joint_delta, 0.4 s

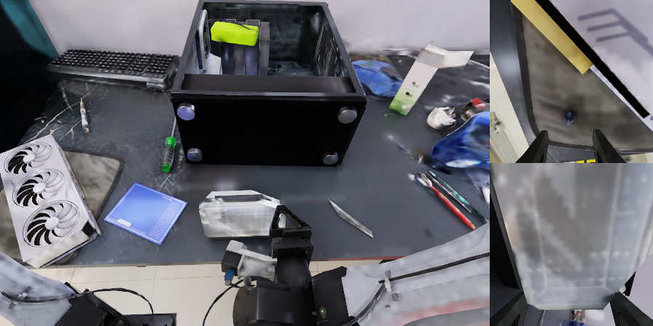R joints 87 72 13 -6 75 -25, 170 -69 85, 97 7 -24, 24 0 97, 79. L joints 58 118 88 -59 6 66, 223 556 44, 11 -3 -99, -14 -99 1, 44. Camera -67 10 564, 63 -3 -77, -3 -100 1

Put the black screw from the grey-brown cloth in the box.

R500500500500500500491 L501508491518501497495
